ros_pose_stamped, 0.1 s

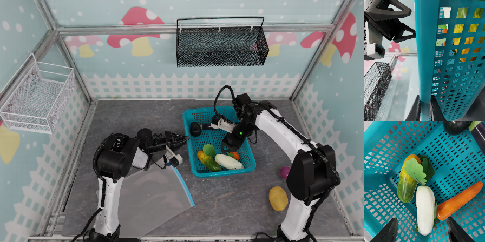R 355 -133 140, 5 34 -94, 83 -54 -15, 65. L 405 33 102, 23 -97 0, -1 0 -100, 12. Camera -121 48 887, 63 0 -78, 0 -100 0
right_pose: {position: {x: 0.3549, y: -0.1326, z: 0.1395}, orientation: {x: -0.871, y: -0.461, z: -0.102, w: 0.139}}
right_gripper: {position: 0.0646}
left_pose: {position: {x: 0.4049, y: 0.0329, z: 0.1023}, orientation: {x: -0.086, y: 0.703, z: -0.702, w: 0.079}}
left_gripper: {position: 0.0123}

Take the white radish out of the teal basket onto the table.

right_pose: {position: {x: 0.3473, y: -0.1385, z: 0.0956}, orientation: {x: -0.877, y: -0.471, z: -0.074, w: 0.064}}
right_gripper: {position: 0.0627}
left_pose: {position: {x: 0.4048, y: 0.0329, z: 0.1022}, orientation: {x: -0.086, y: 0.703, z: -0.702, w: 0.079}}
left_gripper: {position: 0.0024}
